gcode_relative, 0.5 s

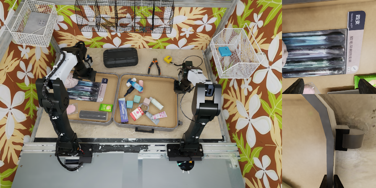R 354 -294 52, 7 15 -99, -8 -98 -15, 9. L 397 269 123, 5 -4 -100, -17 -98 3, 78. Camera -150 -43 958, 47 -2 -88, 0 -100 2

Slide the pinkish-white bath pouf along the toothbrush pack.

T1 G91 G1 X0.0 Y0.0 Z0.0 A0.0 B0.0 C0.0 S4.6
T2 G91 G1 X16.1 Y65.7 Z7.9 A0.5 B-2.2 C-1.5 S87.3
